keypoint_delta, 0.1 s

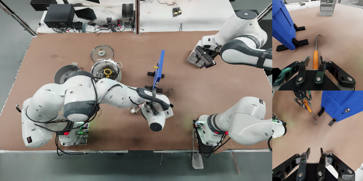R 438 655 436, 0 100 0, -51 0 86, 40. L 217 907 222, 33 74 59, 88 0 -48, 43. Camera 935, -1 94 35, 100 1 0

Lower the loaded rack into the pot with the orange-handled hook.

R500500500502500496498500504 L507512506505501497497500503
